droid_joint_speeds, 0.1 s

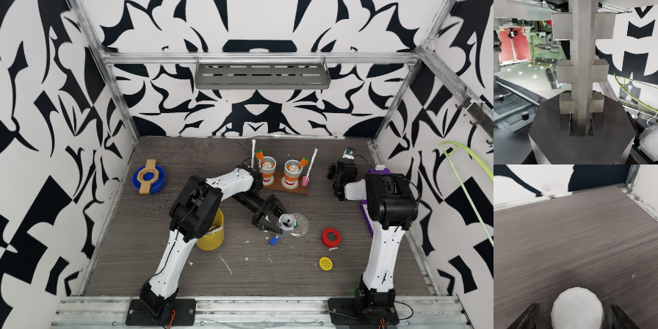R joints -1 124 62 32 19 10, 536 -364 35, 83 -33 -45, -38 -93 0, 54. L joints -39 130 98 -82 86 -63, 210 -68 158, -63 -77 -6, 78 -63 0, 48. Camera -151 59 883, 64 -1 -77, -1 -100 1

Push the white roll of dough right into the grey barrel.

[0.00, 0.01, -0.01, 0.00, 0.00, 0.00, 0.40, 0.00, 0.00, 0.00, 0.00, 0.00, 0.00, 0.94]
